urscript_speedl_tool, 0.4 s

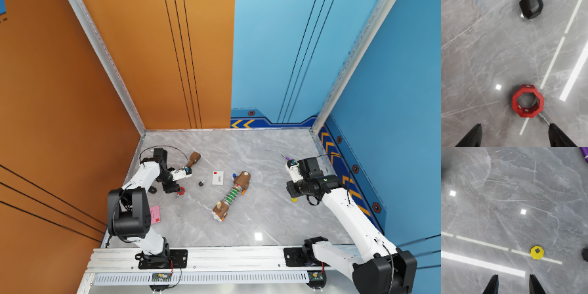R 308 752 366, -8 91 41, 97 -2 25, 30. L -237 829 425, 22 97 13, 35 5 -93, 63. Camera 892, -1 78 63, 100 2 0

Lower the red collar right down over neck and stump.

speedl(in_tool([0.001, 0.002, 0.000, 0.01, 0.00, 0.00]), a=5) # right
rq_move(171) # right
speedl(in_tool([0.000, 0.000, 0.002, 0.00, 0.01, 0.01]), a=5) # left
rq_move(82) # left
